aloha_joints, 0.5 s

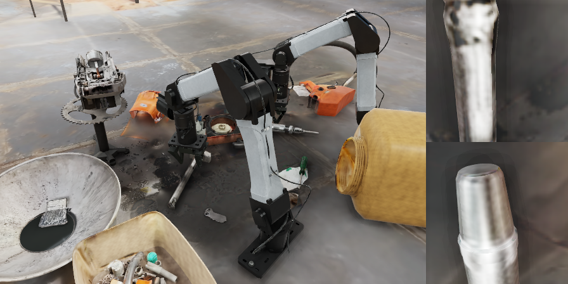R joints 25 104 74 -63 3 1, 286 -166 67, -3 -7 -100, 41 -91 5, 62. L joints -7 110 78 -60 5 60, 340 239 57, -3 -8 -100, -92 -40 6, 59. Camera -230 772 681, 55 -61 -58, -74 -67 1
[-0.118, 1.911, 1.366, -1.041, 0.079, 1.044, 0.64, 0.442, 1.822, 1.286, -1.094, 0.047, 0.025, 0.68]

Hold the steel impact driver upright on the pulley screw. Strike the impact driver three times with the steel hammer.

[-0.123, 1.951, 1.293, -0.930, -0.004, 1.003, 0.63, 0.413, 1.825, 1.166, -0.930, 0.005, -0.099, 0.67]
